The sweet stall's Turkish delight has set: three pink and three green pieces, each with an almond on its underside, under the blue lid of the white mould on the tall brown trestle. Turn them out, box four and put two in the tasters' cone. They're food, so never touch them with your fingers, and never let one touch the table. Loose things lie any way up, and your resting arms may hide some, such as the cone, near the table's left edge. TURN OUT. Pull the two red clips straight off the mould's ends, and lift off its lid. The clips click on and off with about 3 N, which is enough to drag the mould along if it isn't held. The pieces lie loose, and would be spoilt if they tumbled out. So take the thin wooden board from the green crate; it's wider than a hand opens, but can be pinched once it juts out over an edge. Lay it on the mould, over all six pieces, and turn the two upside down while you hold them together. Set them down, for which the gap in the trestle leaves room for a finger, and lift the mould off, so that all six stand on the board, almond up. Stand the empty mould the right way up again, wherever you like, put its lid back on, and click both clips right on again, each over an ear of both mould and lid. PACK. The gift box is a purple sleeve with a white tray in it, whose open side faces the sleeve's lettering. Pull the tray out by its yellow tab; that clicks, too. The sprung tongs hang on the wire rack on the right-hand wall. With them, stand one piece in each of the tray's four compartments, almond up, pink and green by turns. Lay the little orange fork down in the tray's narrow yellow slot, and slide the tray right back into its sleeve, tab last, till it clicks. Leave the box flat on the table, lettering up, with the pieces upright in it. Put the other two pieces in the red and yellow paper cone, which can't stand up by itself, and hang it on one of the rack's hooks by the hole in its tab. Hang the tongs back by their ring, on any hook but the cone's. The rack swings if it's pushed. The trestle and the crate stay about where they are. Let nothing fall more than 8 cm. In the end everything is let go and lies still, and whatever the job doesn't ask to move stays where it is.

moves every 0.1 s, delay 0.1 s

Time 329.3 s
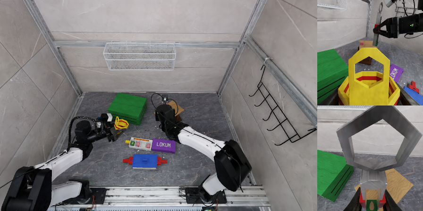C550 R506665390488535593599503512026 L451674362587512548550489414068

R463495483505464505500
R463497481505464505500
R463498480505464505500 L500500500500500500490
R463500479505464505500
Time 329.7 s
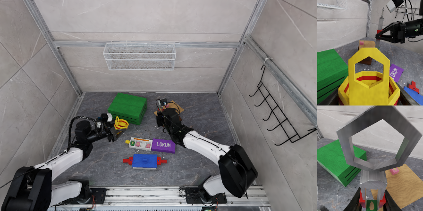C550 R501669385464537586593503537026 L451674362587512548550489414068

R464500477506463506500 L500500500500500500504
R464502476506463506500
R465503475507463507500 L500500500500500500490
R464505475507463507500
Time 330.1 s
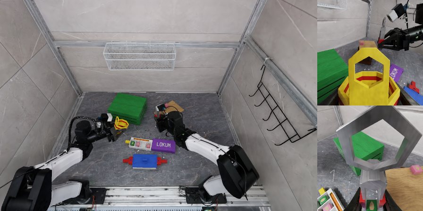C550 R496676379442538572579505561026 L451674362587512548550489414068

R464509474506462506500 L500500500500500500504
R465514473505462505500
R467515472505462505500
R474506477505470506500 L500500500500500500490
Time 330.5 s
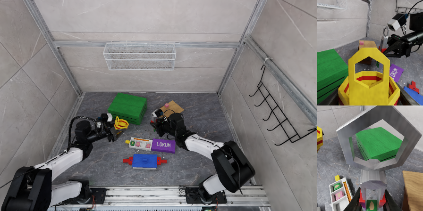C550 R490683374424537554560507580026 L451674362587512548550489414068

R476505478505472506500
R478503479505474506500 L500500500500500500504
R479506479504474505500
R483505482503478505500 L500500500500500500490
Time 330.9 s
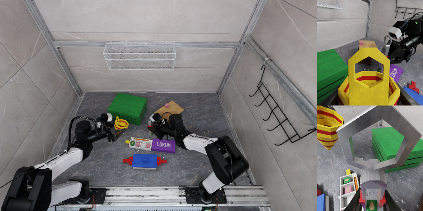C550 R485687369415536538543507590026 L451674362587512548550489414068

R486502486504482505500
R488500489504485505500 L500500500500500500504
R489502491503487505500
R490504491502488505500
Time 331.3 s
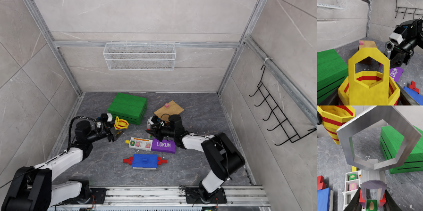C550 R483690367411535530534506594026 L451674362587512548550489414068

R490505491502488505500 L500500500500500500490
R491505491502489505500
R491505491502489504500 L500500500500500500504
R492503491501490504500
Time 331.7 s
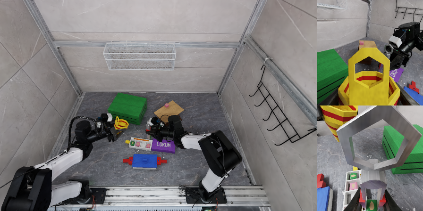C550 R482692366410534527531506595026 L451674362587512548550489414067

R493500491501490504500 L500500500500500500490
R493499492501491504500
R493499492501491504500 L500500500500500500504
R493499492501491504500
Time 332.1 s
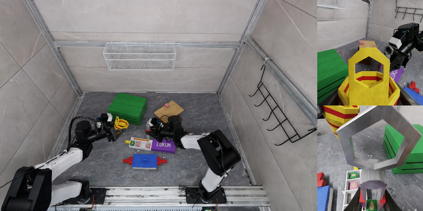C550 R482693366410534526529505595026 L451674362587512548550489414067

R493499492501492504500
R494499493500493504500 L500500500500500500490
R495497494500494503500
R497496495500495502500 L500500500500500500504
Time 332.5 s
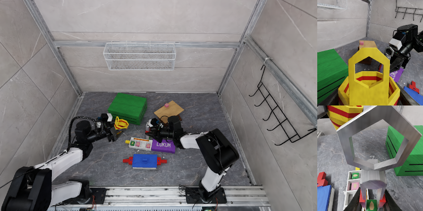C550 R481694365408532522525505597026 L451674362587512548550489414068

R498497497500497501500
R499498499 L500500500500500500490
R499498501
R500499502 L500500500500500500504
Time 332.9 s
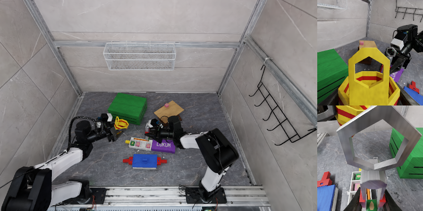C550 R481693364407531519522506597026 L451674362587512548550489414068

R500499502
R500499502
R500499502 L500500500500500500490
R500499502
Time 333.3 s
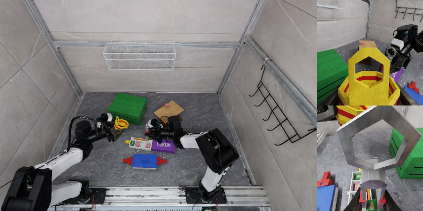C550 R481693364407531519522506597026 L451674362587512548550489414068

L500501500500500500504
hold
hold
L500500500500500500490
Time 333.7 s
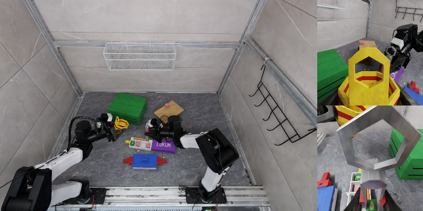C550 R480692364407531519522505598026 L451674362587512548550489414068

R495501494500499499500
R490501488500497499500 L500500500500500500504
R490501489
R489500487501497499500 L500500500500500500490
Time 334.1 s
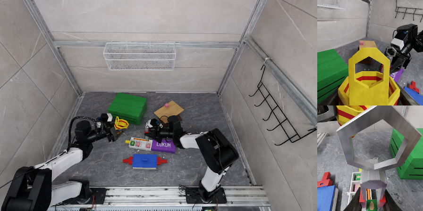C550 R480693363407531518521506598026 L451674362587512548550489414068

R490500487501497499500
R490500488 L500500500500500500504
R493500490
R494500492501499499500
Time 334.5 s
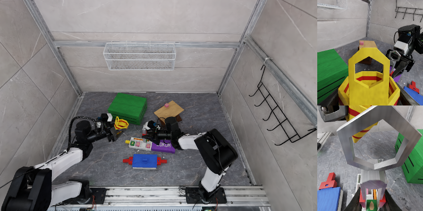C550 R476693360406531514517505598026 L451674362587512548550489414068

R495499492 L500501500500500500490
R494499491501498499500
R493499490 L500500500500500500504
R494498490
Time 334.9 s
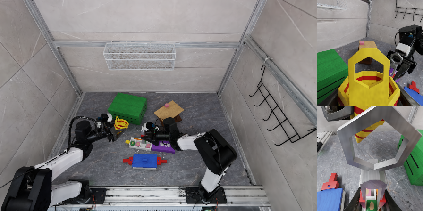C550 R475693358406532513515505599026 L451674362587512548550489414067

R495498492
R497498495 L500501500500500500490
R499497496
R500497497 L500501500500500500504
